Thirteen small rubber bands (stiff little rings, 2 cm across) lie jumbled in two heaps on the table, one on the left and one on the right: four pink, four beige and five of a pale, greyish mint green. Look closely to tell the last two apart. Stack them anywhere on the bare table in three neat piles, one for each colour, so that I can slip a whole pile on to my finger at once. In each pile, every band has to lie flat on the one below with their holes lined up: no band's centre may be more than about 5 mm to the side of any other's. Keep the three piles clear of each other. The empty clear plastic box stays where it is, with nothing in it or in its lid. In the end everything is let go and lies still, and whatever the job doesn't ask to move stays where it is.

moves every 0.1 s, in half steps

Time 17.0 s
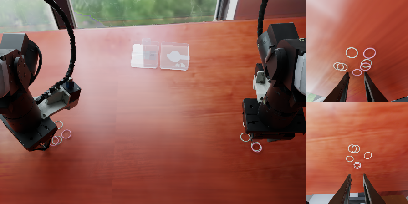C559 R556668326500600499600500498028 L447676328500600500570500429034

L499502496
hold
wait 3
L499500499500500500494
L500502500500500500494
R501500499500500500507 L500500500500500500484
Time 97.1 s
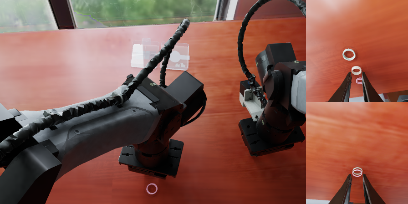C559 R557676323499600500597501524023 L503675312500600499597500474029

R500500500499498499490 L500500500500502500510
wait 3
R501482501 L500486500
R501464501 L500472500
R492452497 L493460504
R483442497 L487450510
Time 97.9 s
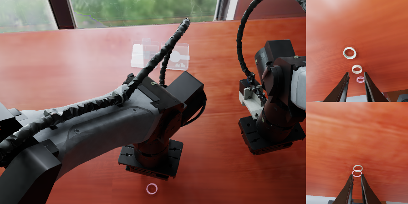C559 R556674323500600498597501525019 L503675312498600498597501474034

R449444483 L453448527
R421444475506502500500 L424446540504506496500
R385454462507504501500 L383452559506508497500
R368462457506508503500 L357464559504512499500
R361470453506514503500 L342476557503518500500
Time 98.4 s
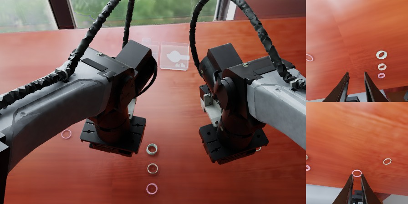C559 R535669315501600498595500531019 L484669322500600500597500476034

R360474454507518504500 L336480560503522500500
R368472462507520504500 L342480563503526500500
R377476468506520506500 L349478562504528499500
R405484479503520503500 L370476560504528499500
R428490482501518501500 L386482559504526499500
